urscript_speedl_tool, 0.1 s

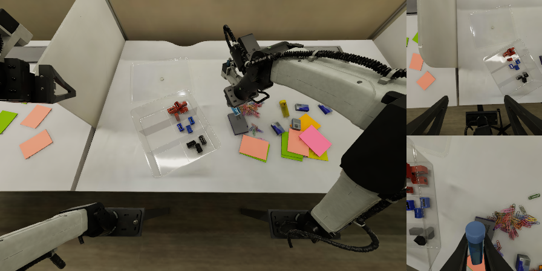R 104 462 343, -19 95 24, 89 6 45, 23. L -340 257 222, 3 89 46, 100 -1 -4, 94. Camera 554, -1 91 41, 100 1 0

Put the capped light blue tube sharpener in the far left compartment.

speedl(in_tool([0.024, -0.082, 0.018, 0.09, 0.09, -0.11]), a=5) # right
rq_move(220) # right
speedl(in_tool([0.000, 0.000, 0.000, 0.00, 0.00, 0.00]), a=5) # left
rq_move(0) # left
